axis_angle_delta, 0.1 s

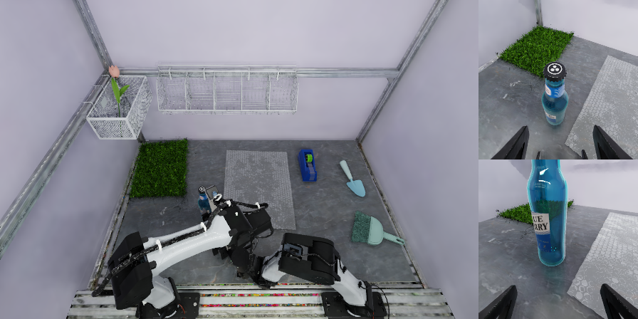R 239 141 43, 84 53 -15, 53 -85 0, 93. L 252 158 204, 76 43 -49, 51 -86 3, 64. Camera -111 84 901, 63 -1 -78, -1 -100 1

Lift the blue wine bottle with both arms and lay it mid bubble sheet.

right position: -0.2 0.9 -0.1; rotation: -0.16 -0.79 -0.60 0.9
left position: 0.2 0.3 0.5; rotation: 0.85 -0.42 0.31 3.4; gripper: 6.2
